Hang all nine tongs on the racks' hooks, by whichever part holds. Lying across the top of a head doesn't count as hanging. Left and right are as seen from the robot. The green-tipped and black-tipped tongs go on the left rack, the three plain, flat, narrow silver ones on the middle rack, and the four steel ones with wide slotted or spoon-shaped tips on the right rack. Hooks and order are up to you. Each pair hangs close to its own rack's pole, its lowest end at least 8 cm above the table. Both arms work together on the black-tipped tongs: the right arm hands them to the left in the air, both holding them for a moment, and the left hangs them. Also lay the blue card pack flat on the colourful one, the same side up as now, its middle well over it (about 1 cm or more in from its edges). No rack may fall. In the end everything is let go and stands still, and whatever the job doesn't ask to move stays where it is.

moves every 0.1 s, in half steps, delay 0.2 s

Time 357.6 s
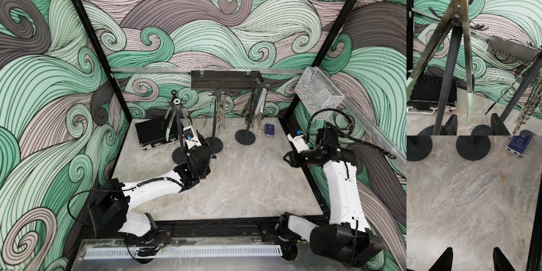C549 R599659355484583553596500528044 L490636373479500598593470521036

L485480487503496494500
L485478487503496494500
L486478488503496494500
L486478488503496494500
L486480488503496494500
L486480488505496493500
L486478488505496493500
L486478488505496493500
L486478488505496493500
L486478488505496493500
L486478488505496493500
L488480490503496494500
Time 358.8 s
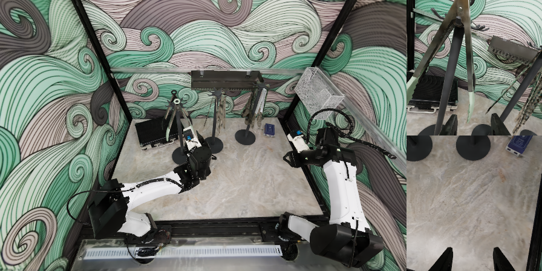C549 R599659355484583553596500528044 L489636373478500597593470521036

L493486493
L497494497
hold
hold
hold
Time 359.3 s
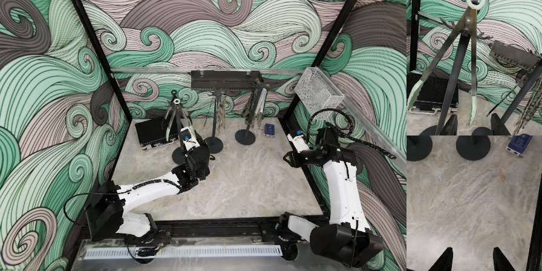C549 R599659355484583553596500528044 L488634371476499597592467522036

hold
hold
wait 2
L503496500
L501496501
L501494501
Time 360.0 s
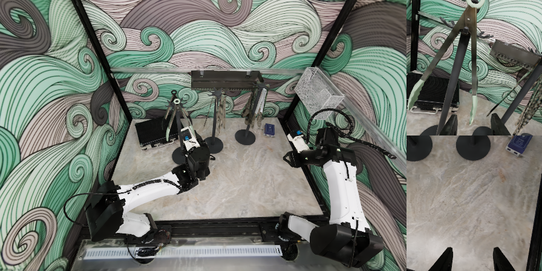C549 R599659355484583553596500528044 L488634371476500597592468523036

L501494501
L500494500
L500494500
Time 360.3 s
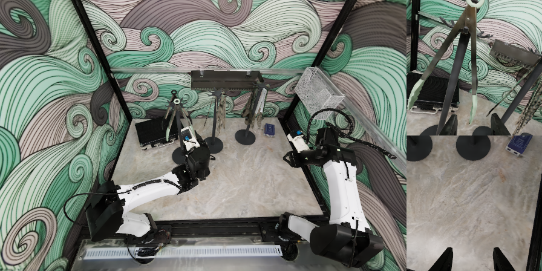C549 R599659355484583553596500528044 L488634371476500597592468523036

done
